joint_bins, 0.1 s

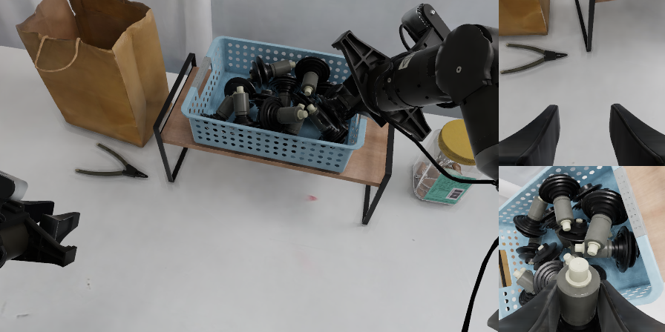R joints 0 106 -113 15 66 40, 447 -107 317, 50 40 -77, -27 -77 -58, 26. L joints -2 40 -33 -1 42 1, 216 258 224, 71 -13 -69, -17 -98 0, 37. Camera 22 -62 729, 55 13 -82, 24 -97 0

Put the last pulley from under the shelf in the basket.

128 128 128 128 128 128 0 129 128 128 127 128 129 96
